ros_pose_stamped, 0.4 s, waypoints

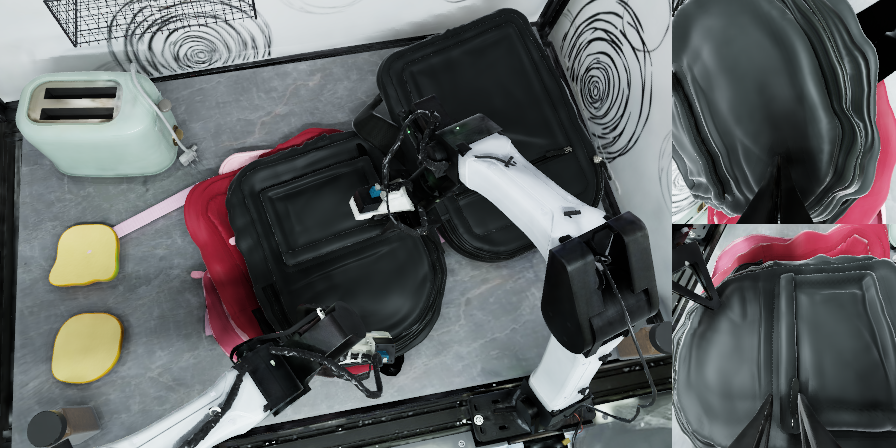R 332 -124 101, -12 52 -85, 99 16 -4, 29. L 187 -9 74, 37 -35 -86, -86 22 -46, 0. Camera 76 8 894, 32 -6 -95, -18 -98 0
right_pose: {position: {x: 0.3320, y: -0.1240, z: 0.1005}, orientation: {x: -0.627, y: -0.729, z: -0.165, w: 0.222}}
right_gripper: {position: 0.0294}
left_pose: {position: {x: 0.1872, y: -0.0088, z: 0.0743}, orientation: {x: -0.569, y: 0.778, z: -0.261, w: 0.048}}
left_gripper: {position: 0.0000}

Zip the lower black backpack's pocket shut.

right_pose: {position: {x: 0.3418, y: -0.1258, z: 0.1205}, orientation: {x: -0.644, y: -0.715, z: -0.171, w: 0.214}}
right_gripper: {position: 0.0296}
left_pose: {position: {x: 0.1867, y: -0.0006, z: 0.0803}, orientation: {x: -0.572, y: 0.783, z: -0.236, w: 0.060}}
left_gripper: {position: 0.0008}
